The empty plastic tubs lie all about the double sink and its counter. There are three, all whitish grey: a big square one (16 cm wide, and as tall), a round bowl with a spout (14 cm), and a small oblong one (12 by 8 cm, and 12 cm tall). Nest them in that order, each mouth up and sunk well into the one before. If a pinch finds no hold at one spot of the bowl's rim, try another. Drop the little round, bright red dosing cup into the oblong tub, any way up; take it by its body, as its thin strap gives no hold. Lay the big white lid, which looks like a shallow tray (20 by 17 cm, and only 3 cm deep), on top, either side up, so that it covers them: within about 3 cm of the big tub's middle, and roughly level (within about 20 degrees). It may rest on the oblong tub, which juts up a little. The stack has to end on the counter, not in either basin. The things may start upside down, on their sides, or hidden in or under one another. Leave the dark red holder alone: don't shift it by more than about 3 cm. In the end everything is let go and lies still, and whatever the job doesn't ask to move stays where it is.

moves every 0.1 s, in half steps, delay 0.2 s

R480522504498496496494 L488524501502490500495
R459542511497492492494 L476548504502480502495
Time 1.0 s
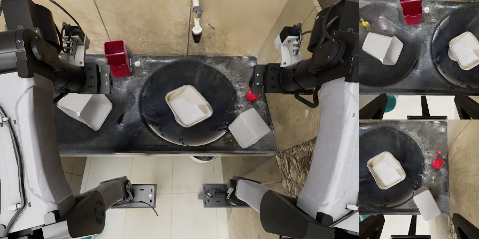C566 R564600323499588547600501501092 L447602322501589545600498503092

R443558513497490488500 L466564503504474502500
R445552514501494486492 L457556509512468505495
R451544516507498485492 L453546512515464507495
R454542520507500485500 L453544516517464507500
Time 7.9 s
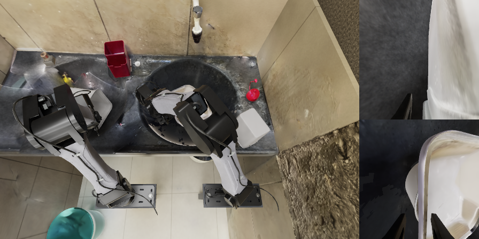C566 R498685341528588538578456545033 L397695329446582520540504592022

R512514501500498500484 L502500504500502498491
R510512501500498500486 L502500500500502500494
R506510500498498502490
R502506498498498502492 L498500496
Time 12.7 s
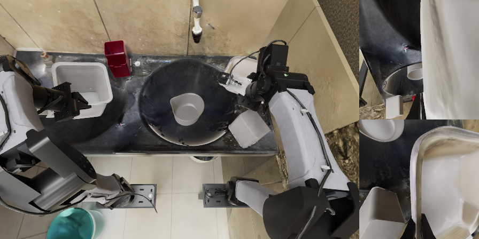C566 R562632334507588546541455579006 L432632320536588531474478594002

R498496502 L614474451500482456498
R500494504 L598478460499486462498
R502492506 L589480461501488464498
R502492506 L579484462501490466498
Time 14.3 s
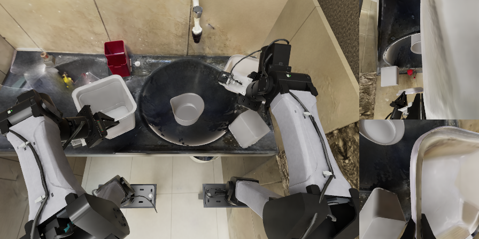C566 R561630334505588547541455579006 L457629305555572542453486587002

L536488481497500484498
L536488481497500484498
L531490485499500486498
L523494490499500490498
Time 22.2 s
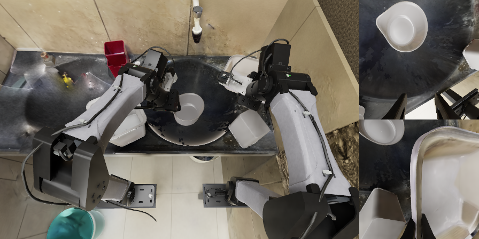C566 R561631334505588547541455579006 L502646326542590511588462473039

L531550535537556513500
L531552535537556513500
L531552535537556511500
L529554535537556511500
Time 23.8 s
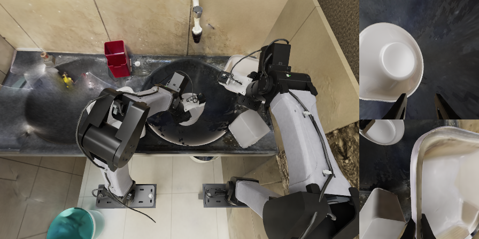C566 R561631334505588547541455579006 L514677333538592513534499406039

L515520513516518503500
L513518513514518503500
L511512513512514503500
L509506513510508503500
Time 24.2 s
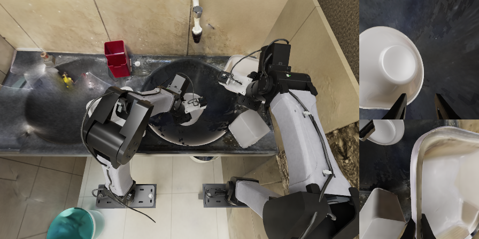C566 R561631334505588547541455579006 L515680333538592513527503404039

L509502513510506501500
L509502513510504501500
L509502511508504501500
L507502509506504500500
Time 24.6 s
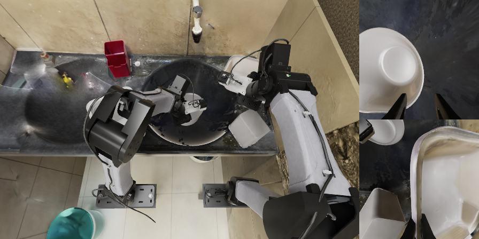C566 R561631334505588547541455579006 L515681334538592514524505403039

L504502504
L502500504
hold
hold
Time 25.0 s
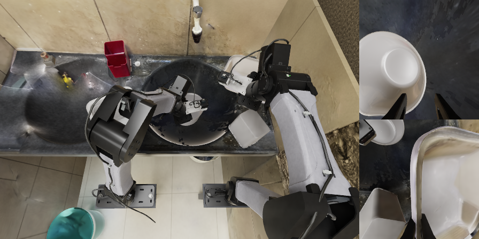C566 R561631334505588547541455579006 L516681335538591516522508403039

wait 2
L514522501494498500500
L522542504488498499500
L526544506488498499500
L525532512494496496500
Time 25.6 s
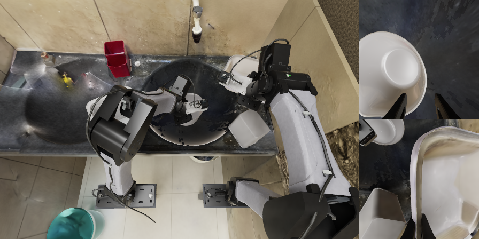C566 R561631334505588547541455579006 L517683334537592514521507402039

L525516518501496492500
L522512520503496490500
L519506518501496492500
L517504515501496492500
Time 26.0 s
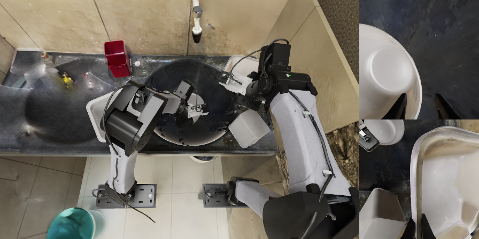C566 R561631334505588547541455579006 L518692333535593510520503402039

L517502513501496492500
L519504514501496492500
L517506511499496492500
L517508509498496494500
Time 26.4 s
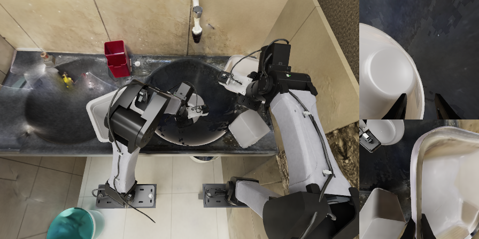C566 R561631334505588547541455579006 L518695334535593510520503402039

L517506509498496494500
L517500509501496492494
L515494511501496492494
L513490511501496492488
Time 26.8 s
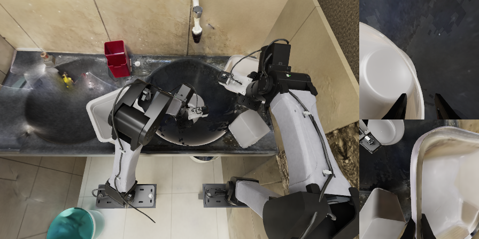C566 R561631334505588547541455579006 L519697334535593510520503402038

L511492507498496494488
L510492505498496494488
L510492505498496494488
L510492505498496496488
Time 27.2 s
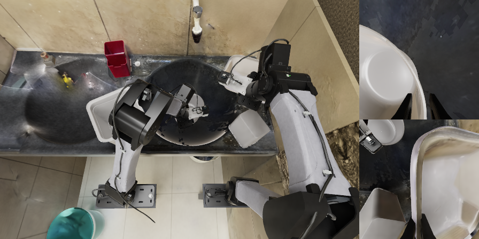C566 R561631334505588547541455579006 L520697335536593511521504402023

L508494505498498496491
L508494505498498496493
L504496502498500498495
L502498500498500498495
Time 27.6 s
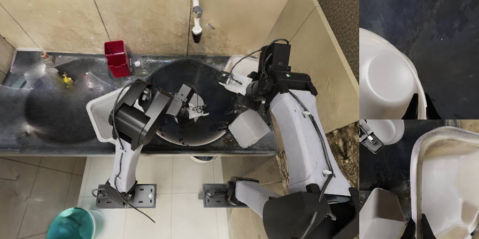C566 R561631334505588547541455579006 L520697335537592512522503403008

L500500500500502500495
L500500500500502500504
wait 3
L500470500
L500440500
L500412498
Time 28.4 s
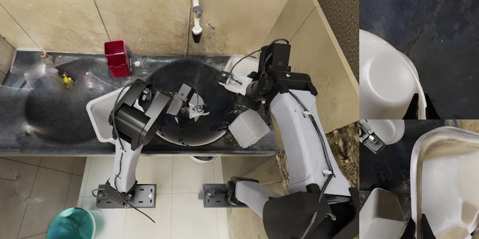C566 R561631334505588547541455579006 L521697336538592511523503403007

L500412498
L493404493502500498500
L489400491504498498500
L485390489504496498500
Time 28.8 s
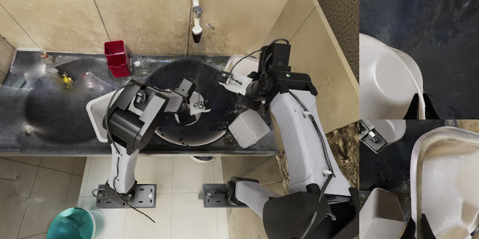C566 R561631334505588547541455579006 L521690336538592511523502403006

L487406493504496498500
L477410488506494497500
L467410483508492495500
L458402474511490491500
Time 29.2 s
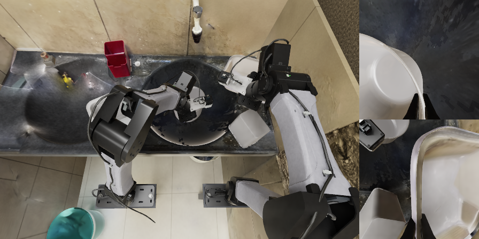C566 R561631334505588547541455579006 L521677335539591513524503403006

L462422475509490493500
L456428474506488495500
L454432474506488497500
L448422468506486497500
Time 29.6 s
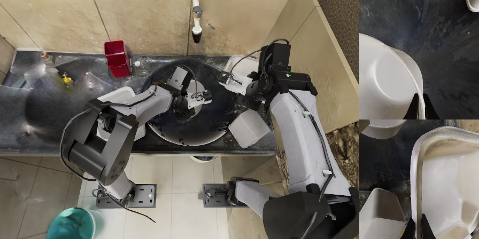C566 R561631334505588547541455579006 L518663333544588520527508404006

L456432474506488497500
L460430477506488497500
L458432474504486498500
L452422472504486498500
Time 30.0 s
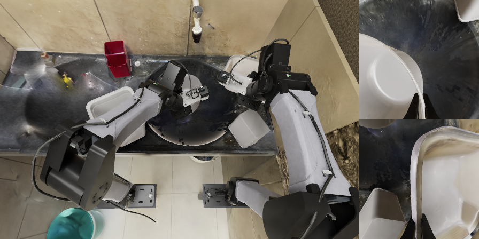C566 R561631334505588547541455579006 L515652330546585526532511406006

L459430481506488498500
L461422485508486499500
L463412489510486499500
L459396489512484499500
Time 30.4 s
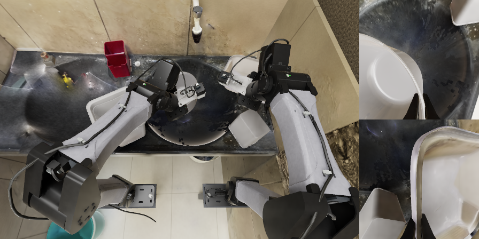C566 R561631334505588547541455579006 L511643326546584528537510408006

L460410493512484499500
L457412490512482501500
L453418488508480505500
L447406486509478507500
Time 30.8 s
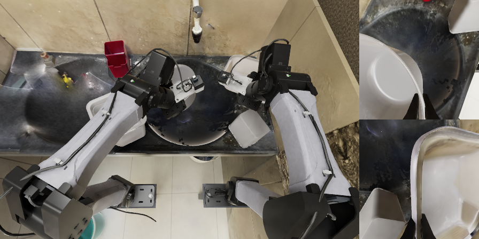C566 R561631334505588547541455579006 L508631324548582532541512410006

L453418490512482505500
R479516514500494498494 L447420486509480507500
R460534527498488498494 L439424481505476508500
R441550539496482498494 L435414481505474508500
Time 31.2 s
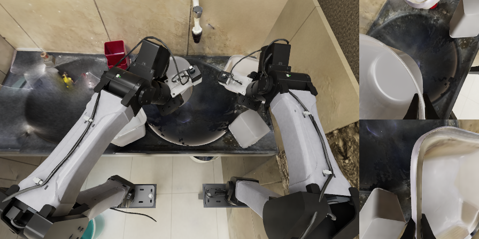C566 R561631334505588547541455579006 L505620322546581536547513412006

R453548532496486498494 L441426483507476509500
R456556522498488500494 L430438474505474510500
R455560516500490498494 L419446465501470512500
R445572516500488498494 L405444462499466512500
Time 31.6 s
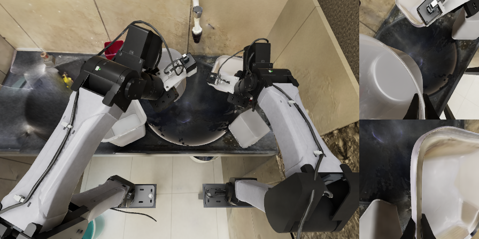C566 R553636339502589546533456584006 L500609321542581540554514417006

R453560514500492500494 L418450467501470510500
R459560511502494500494 L415470461499470510500
R459562509 L410490452497470510500
R450576502502494500495 L398500449495468512500
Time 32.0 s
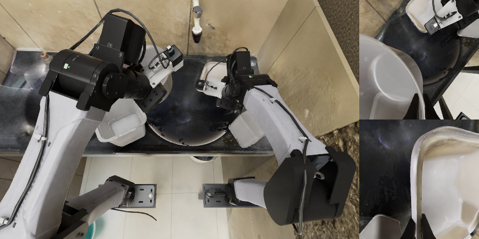C566 R545646340499590544527457587006 L491603317535583543563513424006

R460564501 L413500455497474510500
R462564501 L418516453493476511500
R462564503506500500494 L418532451491478511500
R452578496504498500494 L410542446489478511500
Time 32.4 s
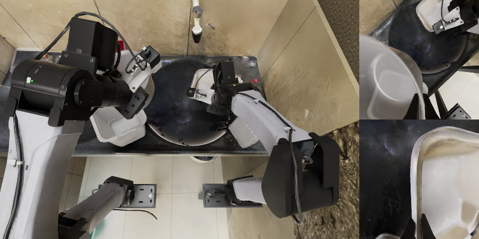C566 R538656340498590544523458588006 L480601312528585545574511434006

R464566495 L430532452491484509500
R466562499504500502495 L461516465498496506500
R464562501506502502494 L486508477500504506500
R456576496506500502495 L493508481500506504500
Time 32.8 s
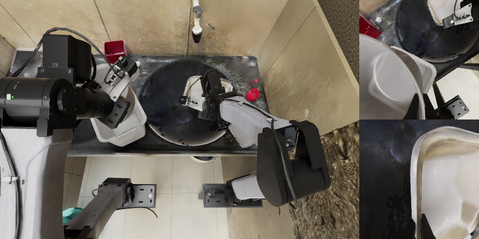C566 R532666338497590543521458589006 L468605307519588544583510445006

R464566493 L491508483500504504500
R466564497 L491506483
R464562503506502500495 L491506483
R458572499 L493504485
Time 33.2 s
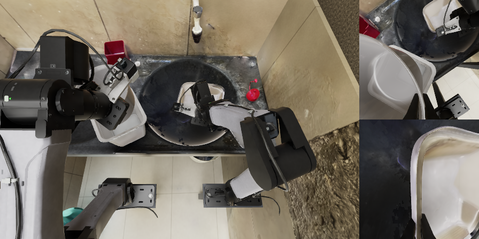C566 R526677337495590543519458589006 L468606307520588543582509443006

R468564493 L495502490
R476556496504502500494 L494502496
R480546500506502502494 L496502500
R480544498
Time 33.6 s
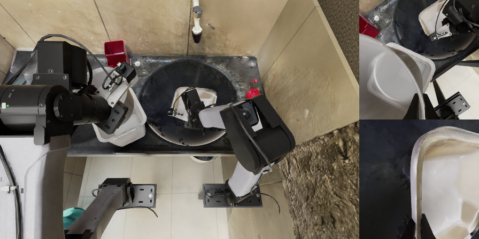C566 R519687337495590544518458589006 L467606305519588543581510442006

R483540493
R487534491
R491530491
R495528492
